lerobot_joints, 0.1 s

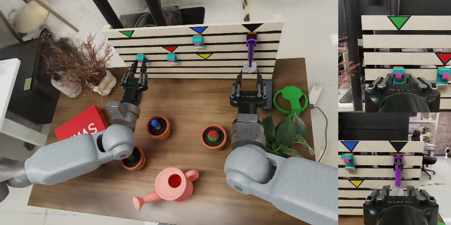R joints -13 32 -65 121 67 12 68, 546 -206 218, 97 -4 -25, -4 -100 0, 39. L joints 29 -44 50 -99 -54 -17 -56, 631 150 180, 100 -4 -8, -4 -100 0, 26. Camera 162 -186 857, 36 28 -89, 11 -96 -26
{"right_j1.pos": -13.4, "right_j2.pos": 32.4, "right_j3.pos": -64.7, "right_j4.pos": 121.1, "right_j5.pos": 67.0, "right_j6.pos": 12.5, "right_j7.pos": 68.0, "right_grip.pos": 38, "left_j1.pos": 28.8, "left_j2.pos": -44.3, "left_j3.pos": 49.7, "left_j4.pos": -99.3, "left_j5.pos": -54.3, "left_j6.pos": -16.5, "left_j7.pos": -55.8, "left_grip.pos": 25}

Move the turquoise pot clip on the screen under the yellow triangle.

{"right_j1.pos": -13.4, "right_j2.pos": 32.4, "right_j3.pos": -64.7, "right_j4.pos": 121.1, "right_j5.pos": 67.0, "right_j6.pos": 12.5, "right_j7.pos": 68.0, "right_grip.pos": 40, "left_j1.pos": 26.2, "left_j2.pos": -42.5, "left_j3.pos": 47.9, "left_j4.pos": -103.6, "left_j5.pos": -62.2, "left_j6.pos": -9.0, "left_j7.pos": -55.4, "left_grip.pos": 0}
